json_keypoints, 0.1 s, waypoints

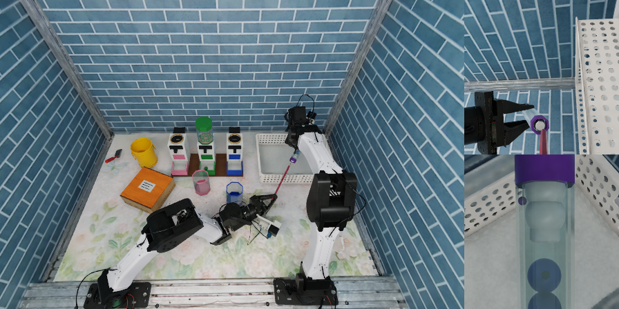R 511 -361 174, 53 -38 -76, -56 -83 3, 25. L 295 -224 110, 49 -86 12, 13 -6 -99, 7. Camera -120 -62 867, 64 -1 -77, -1 -100 0
{"right": {"points": [447.1, -314.7, 264.8, 523.5, -342.3, 173.5, 498.1, -379.5, 174.7]}, "left": {"points": [235.7, -119.9, 96.7, 296.2, -224.4, 97.3, 292.8, -222.8, 123.7]}}

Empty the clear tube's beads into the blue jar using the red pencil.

{"right": {"points": [448.5, -314.9, 264.9, 521.0, -349.1, 174.4, 505.1, -372.9, 175.2]}, "left": {"points": [235.7, -119.7, 98.2, 296.2, -223.8, 102.1, 293.8, -222.5, 122.0]}}
